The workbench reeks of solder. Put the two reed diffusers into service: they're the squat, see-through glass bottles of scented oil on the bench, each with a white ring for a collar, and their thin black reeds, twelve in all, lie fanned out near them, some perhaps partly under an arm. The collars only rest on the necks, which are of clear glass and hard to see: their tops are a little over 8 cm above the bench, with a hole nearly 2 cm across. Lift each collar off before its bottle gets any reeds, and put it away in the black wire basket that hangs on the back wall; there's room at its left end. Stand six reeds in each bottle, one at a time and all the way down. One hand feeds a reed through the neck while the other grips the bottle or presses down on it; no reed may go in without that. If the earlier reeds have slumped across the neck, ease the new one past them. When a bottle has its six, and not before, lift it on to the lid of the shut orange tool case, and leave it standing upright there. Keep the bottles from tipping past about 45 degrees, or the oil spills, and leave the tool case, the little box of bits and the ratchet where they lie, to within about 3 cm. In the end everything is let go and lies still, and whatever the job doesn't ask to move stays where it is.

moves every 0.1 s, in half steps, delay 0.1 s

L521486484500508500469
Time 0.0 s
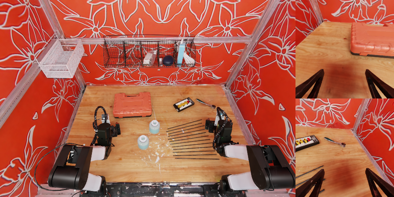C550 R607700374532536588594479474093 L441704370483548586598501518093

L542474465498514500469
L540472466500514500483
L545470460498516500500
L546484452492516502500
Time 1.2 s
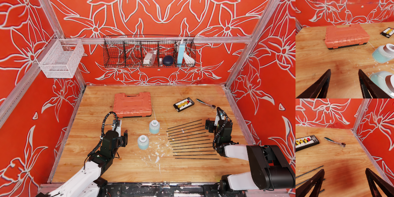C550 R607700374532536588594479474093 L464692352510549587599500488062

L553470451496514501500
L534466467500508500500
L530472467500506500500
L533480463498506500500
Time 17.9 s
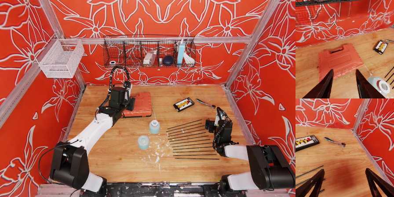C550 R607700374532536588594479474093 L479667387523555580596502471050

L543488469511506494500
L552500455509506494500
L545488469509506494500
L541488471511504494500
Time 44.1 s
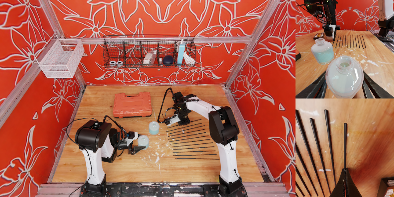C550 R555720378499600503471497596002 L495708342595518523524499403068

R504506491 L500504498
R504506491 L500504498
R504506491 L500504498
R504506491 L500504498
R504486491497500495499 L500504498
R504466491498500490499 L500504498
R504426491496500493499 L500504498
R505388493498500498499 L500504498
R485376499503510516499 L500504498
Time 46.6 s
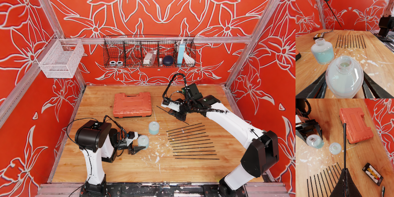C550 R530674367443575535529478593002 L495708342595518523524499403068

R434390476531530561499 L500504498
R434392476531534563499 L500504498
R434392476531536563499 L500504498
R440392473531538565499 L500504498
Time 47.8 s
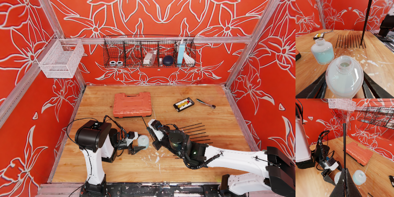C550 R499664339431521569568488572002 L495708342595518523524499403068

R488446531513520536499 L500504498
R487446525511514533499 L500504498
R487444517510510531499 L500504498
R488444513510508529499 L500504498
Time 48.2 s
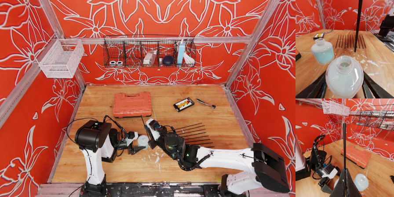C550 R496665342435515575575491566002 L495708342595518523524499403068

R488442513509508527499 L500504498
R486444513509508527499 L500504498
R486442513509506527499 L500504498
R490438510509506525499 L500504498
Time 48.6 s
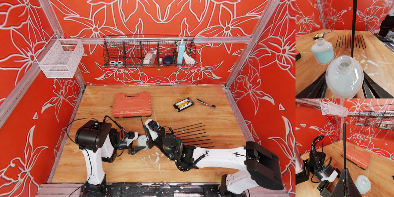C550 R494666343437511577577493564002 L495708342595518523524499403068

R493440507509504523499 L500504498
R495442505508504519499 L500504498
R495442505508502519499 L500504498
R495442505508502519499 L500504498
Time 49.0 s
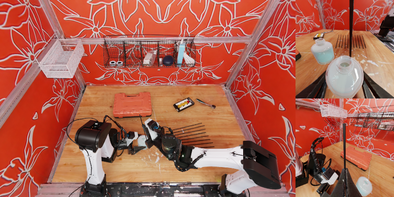C550 R494666344437510577577494563002 L495708342595518523524499403068

R495442505508502519499 L500504498
R497448505505502517499 L500504498
R499460504505502513499 L500504498
R498468500504500511499 L500504498
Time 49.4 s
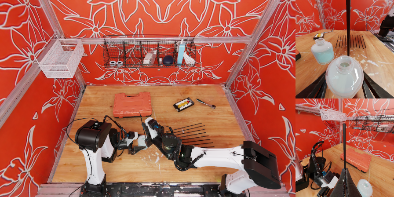C550 R494662345438506579578495562002 L495708342595518523524499403068

R498474498502500510499 L500504498
R498478498502498508499 L500504498
R497484496501498506499 L500504498
R501504496 L500504498
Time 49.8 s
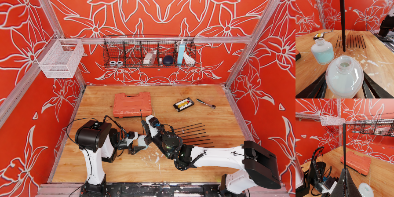C550 R493657345439501579579499561002 L495708342595518523524499403068

R502516498499498494499 L500504498
R502516498498498492499 L500504498
R504516497498498492499 L500504498
R504516499499500494499 L500504498
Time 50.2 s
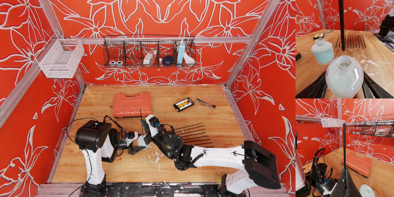C550 R493657345438500578578500562002 L495708342595518523524499403068

R504516499499500494499 L500504498
R504514499 L500504498
R504510499 L500504498
R504504501 L500504498
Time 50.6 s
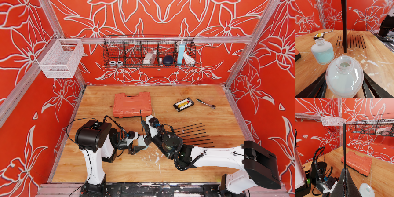C550 R493658344438502578578499562002 L495708342595518523524499403068

R502500502 L500504498
L500504498
L500504498
L500504498
R498504500 L500504498
R494510501 L500504498
R490514502 L500504498
R490516502 L500504498
R490522502 L500504498
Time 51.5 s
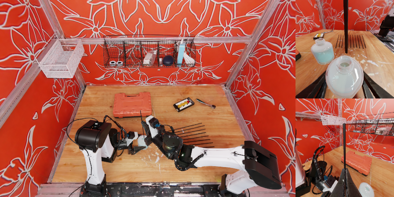C550 R493659344438502578578498562002 L495708342595518523524499403068

R490528502 L500504498
R490532502 L500504498
R492532502 L500504498
R492528500 L500504498
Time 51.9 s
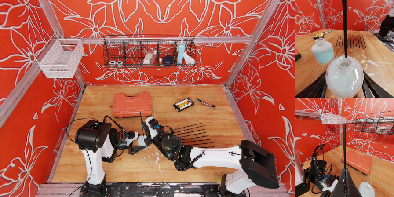C550 R493662344438503578578498562002 L495708342595518523524499403068

R492526500 L500504498
R492526500 L500504498
R492526500 L500504498
R492526500 L500504498
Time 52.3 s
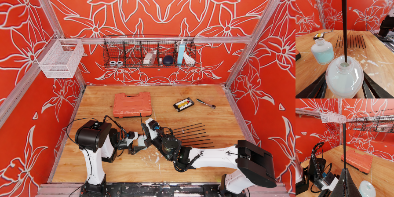C550 R493664344438503578578498562002 L495708342595518523524499403068

R492526502 L500504498
R494526501 L500504498
R494528501 L500504498
R494528499 L500504498
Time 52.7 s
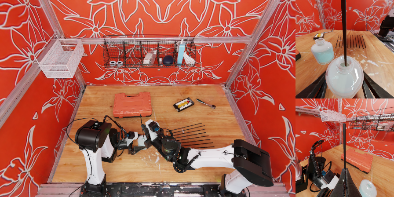C550 R493667344438503578578498562002 L495708342595518523524499403068

R492528502 L500504498
R494528501 L500504498
R494522501 L500504498
R494522499 L500504498
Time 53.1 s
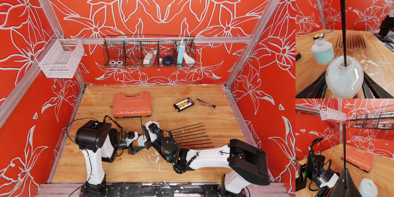C550 R493670344438503578578498562002 L495708342595518523524499403068

R494522501 L500504498
R494528501 L500504498
R494532501 L500504498
R494530501 L500504498
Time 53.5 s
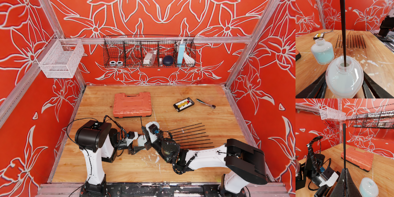C550 R493672344438503578578498562002 L495708342595518523524499403068

R494528501498500502499 L500504498
R494526501 L500504498
R496522501 L500504498
R496524501 L500504498
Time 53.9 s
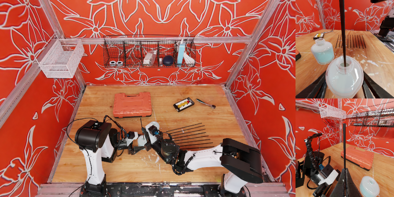C550 R493675345438503578578498562002 L495708342595518523524499403068

R496526501 L500504498
R494530501 L500504498
R494532501 L500504498
R494528501 L500504498
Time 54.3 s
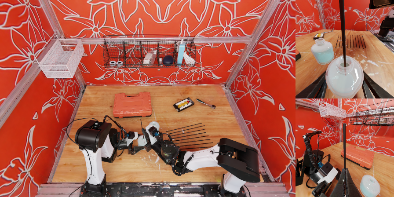C550 R493678344438503578578498562002 L495708342595518523524499403068

R496520501 L500504498
R496514501 L500504498
R496512501 L500504498
R496512501 L500504498
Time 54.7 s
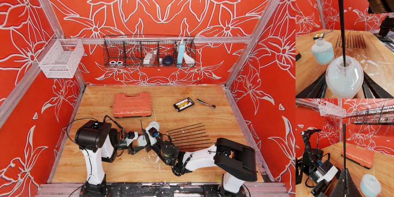C550 R493679344438503578578498562002 L495708342595518523524499403068

R496514501 L500504498
R496512501 L500504498
R498508498 L500504498
L500504498
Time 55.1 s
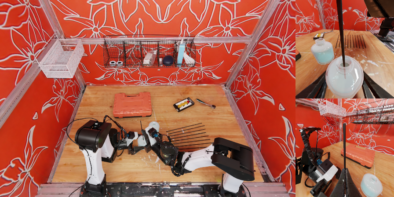C550 R493680345438503578578498562002 L495708342595518523524499403068

L500504498
L500504498
L500504498
L500504498
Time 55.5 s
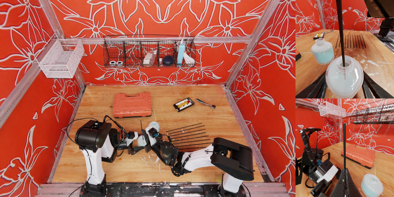C550 R492680345438502578578499562002 L495708342595518523524499403068

R500502500500500500515 L500504498
R500502500500500500515 L500504498
R500500500500500500511 L500504498
L500504498
L500504498
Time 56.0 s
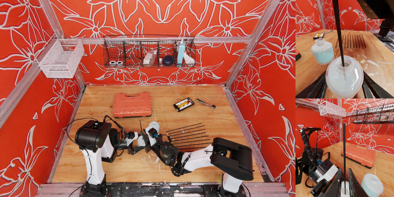C550 R492680345438503578578499562016 L495708342595518523524499403068

L500504498
R520498480500498498500 L500504498
R542496457499498494500 L500504498
R542490457 L500504498
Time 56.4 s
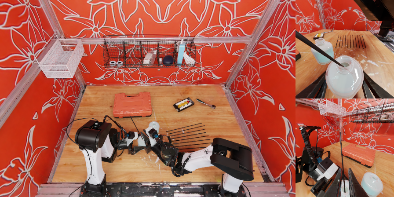C550 R494683343437505578578498563016 L495708342595518523524499403068

R549482478498492488500 L500504498
R558494503493488477500 L500504498
R565520518488480460500 L500504498
R558534527486476452500 L500504498
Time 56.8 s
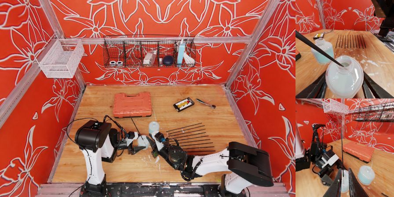C550 R502680339434509574574496567016 L495708342595518523524499403068

R548552525485470446500 L500504498
R542566518482466440500 L500504498
R540558517482462442500 L500504498
R538540517483462446500 L500504498
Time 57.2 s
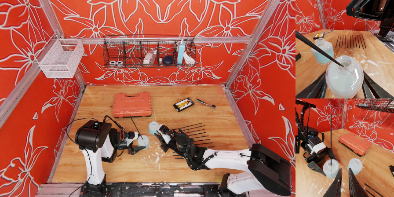C550 R512687345432530567566486574016 L495708342595518523524499403068

R540532515486460448500 L500504498
R541532512484460448500 L500504498
R545536509484460448500 L500504498
R549540509482460449500 L500504498
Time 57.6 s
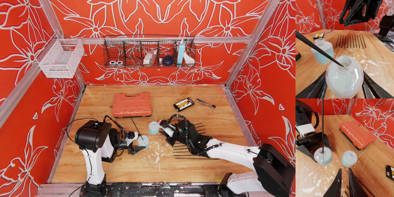C550 R519691351433551555551478583016 L495708342595518523524499403068

R551550508479460447500 L500504498
R554552506479460445500 L500504498
R556548505479460447500 L500504498
R558544505479460447500 L500504498
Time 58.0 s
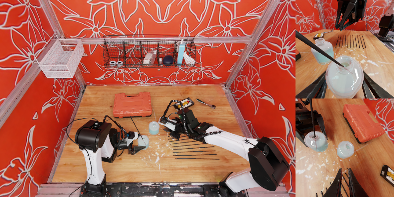C550 R526696357441570541533475591016 L495708342595518523524499403068

R562542506478462449500 L500504498
R564540504478462449500 L500504498
R566538503476464450500 L500504498
R568538503475464448500 L500504498
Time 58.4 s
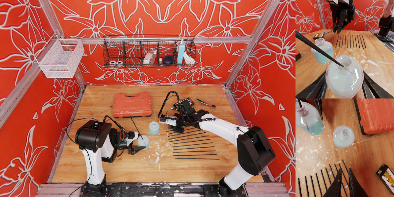C550 R534702364456586526511477597016 L495708342595518523524499403068

R572538504477466447500 L500504498
R578538503477466445500 L500504498
R582536504477466443500 L500504498
R578532505477468447500 L500504498
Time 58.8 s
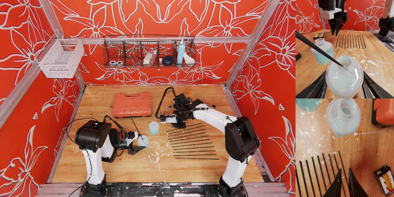C550 R540706369471594516495482598016 L495708342595518523524499403068

R566524495479474457500 L500504498
R558524484481480467500 L500504498
R549524480482484473500 L500504498
R542524484486488478500 L500504498
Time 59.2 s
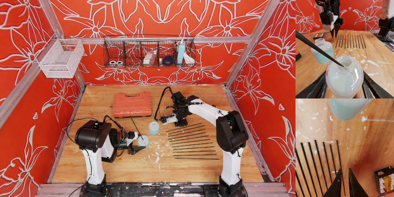C550 R547711372488599508481490598016 L495708342595518523524499403068

R536522489486490482500 L500504498
R535516489487492484500 L500504498
R533512491489494486500 L500504498
R531512490489494486500 L500504498
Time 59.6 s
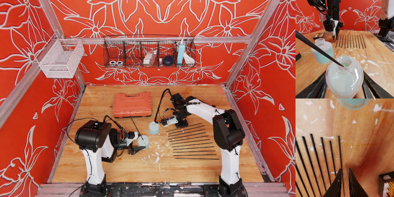C550 R549715372492600506478492597016 L495708342595518523524499403068

R531512490489494486500 L500504498
R529512490487494486500 L500504498
R524506489488494490500 L500504498
R524500487488496492500 L500504498
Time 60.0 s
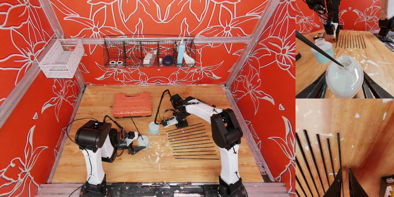C550 R550717373496600505476494597016 L495708342595518523524499403068

R524496485490496492500 L500504498
R524494485490498492500 L500504498
R521496484490498492500 L500504498
R521496484489498494500 L500504498
